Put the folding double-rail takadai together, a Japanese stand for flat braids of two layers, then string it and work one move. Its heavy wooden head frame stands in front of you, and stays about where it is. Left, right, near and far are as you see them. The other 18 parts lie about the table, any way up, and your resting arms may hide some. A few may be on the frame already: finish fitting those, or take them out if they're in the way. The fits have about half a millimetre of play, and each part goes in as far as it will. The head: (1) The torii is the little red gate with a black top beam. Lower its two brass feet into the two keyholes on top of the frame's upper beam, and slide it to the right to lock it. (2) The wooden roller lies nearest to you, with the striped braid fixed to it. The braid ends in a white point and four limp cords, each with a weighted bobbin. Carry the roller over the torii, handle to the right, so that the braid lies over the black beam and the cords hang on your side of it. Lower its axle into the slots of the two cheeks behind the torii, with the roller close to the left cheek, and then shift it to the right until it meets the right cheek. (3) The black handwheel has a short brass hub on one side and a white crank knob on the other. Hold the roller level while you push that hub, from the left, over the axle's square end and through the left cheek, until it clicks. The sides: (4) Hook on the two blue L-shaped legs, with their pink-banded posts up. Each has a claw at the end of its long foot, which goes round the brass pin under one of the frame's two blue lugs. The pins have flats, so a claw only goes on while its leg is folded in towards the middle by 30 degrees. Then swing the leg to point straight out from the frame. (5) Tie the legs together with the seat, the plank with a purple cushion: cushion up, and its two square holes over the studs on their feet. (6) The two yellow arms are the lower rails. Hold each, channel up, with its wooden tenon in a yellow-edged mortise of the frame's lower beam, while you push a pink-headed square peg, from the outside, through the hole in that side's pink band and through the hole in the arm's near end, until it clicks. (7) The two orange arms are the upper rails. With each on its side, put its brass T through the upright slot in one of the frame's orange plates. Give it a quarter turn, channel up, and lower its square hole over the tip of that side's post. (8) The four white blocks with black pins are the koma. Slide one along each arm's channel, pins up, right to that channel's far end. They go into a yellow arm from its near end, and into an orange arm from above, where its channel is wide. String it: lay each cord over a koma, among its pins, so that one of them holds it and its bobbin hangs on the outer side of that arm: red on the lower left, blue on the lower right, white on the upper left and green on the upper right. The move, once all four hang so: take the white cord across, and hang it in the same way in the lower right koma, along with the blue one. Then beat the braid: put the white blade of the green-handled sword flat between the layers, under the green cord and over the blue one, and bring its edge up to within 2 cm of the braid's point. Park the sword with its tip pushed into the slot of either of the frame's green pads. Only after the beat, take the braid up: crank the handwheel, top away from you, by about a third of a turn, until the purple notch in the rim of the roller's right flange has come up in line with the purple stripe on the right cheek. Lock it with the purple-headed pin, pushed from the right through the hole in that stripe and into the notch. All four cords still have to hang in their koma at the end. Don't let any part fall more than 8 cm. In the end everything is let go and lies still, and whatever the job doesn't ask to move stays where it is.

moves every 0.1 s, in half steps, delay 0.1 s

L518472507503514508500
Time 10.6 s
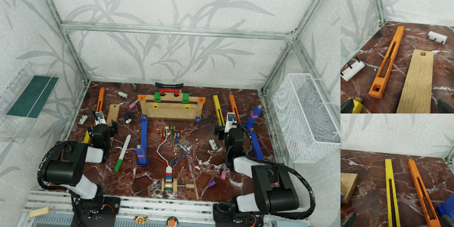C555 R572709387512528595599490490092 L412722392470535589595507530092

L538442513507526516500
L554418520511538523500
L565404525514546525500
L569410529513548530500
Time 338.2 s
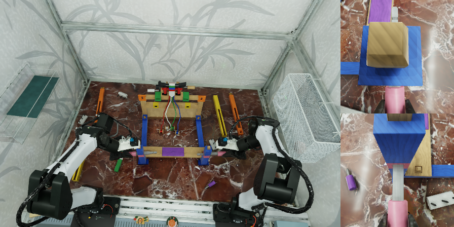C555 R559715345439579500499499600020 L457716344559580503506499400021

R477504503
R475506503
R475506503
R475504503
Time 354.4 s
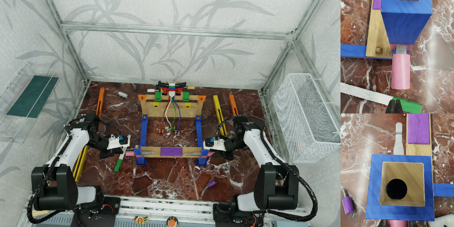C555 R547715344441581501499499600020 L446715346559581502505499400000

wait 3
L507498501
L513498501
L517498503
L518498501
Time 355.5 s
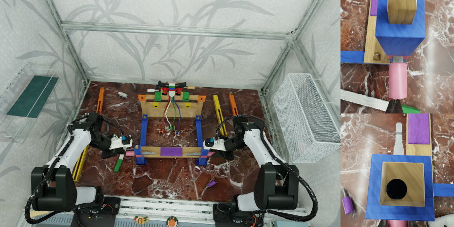C555 R547715344441581501499499600020 L450715345559580501504498400000

L518498504501498499500
L517496503503498494500
L513496504
L508498503
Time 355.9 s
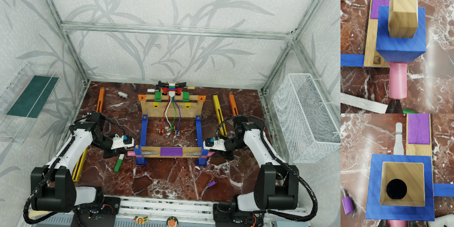C555 R547715344441581501499499600020 L451714345560580501504498400000

L508498503
L508498503
L508498503
L508500503
L508498503
L508500503
L510500501
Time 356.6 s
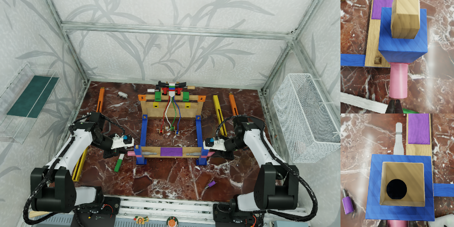C555 R547715344441581501499499600020 L451714345560580501505498400000

L510500501
L508500500
L508500500
L508500500
L508500500
L508502500
L508502500
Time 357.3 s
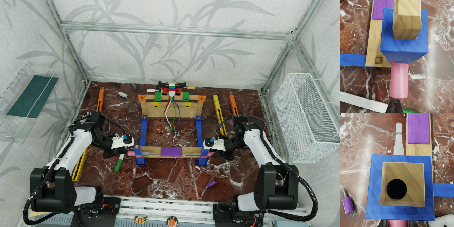C555 R547715344441581501499499600020 L451714346560580502506499400000

L508500500
L508500500
L508500500
L508500500
L508500500
R506502497499500499490 L503502500
R508504494496502496490 L497504500
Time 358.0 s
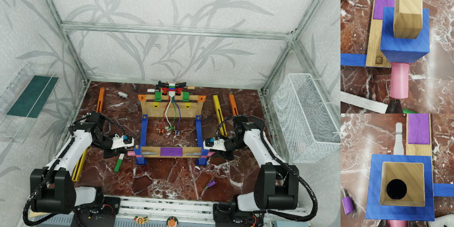C555 R547715344441581501499499600020 L451714346560580503506499400000

R508504494497502494514
R507504496499502496515
R507504496499502496511
R507504496 L496504499
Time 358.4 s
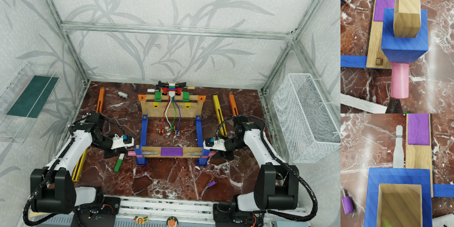C555 R547715344441581501499498600033 L452714346562579503505499400000

R506504494 L496504499
R507504493 L496504499
R507504493 L496504499
R507504493 L496504499
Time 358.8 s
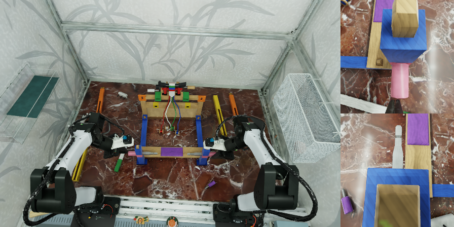C555 R547715345441581501499498600033 L452714346562578503505500400000

R507504493 L496504499
R507504493 L496504499
R506504494 L496504499
R506504494 L496504499
R506504494 L496502499
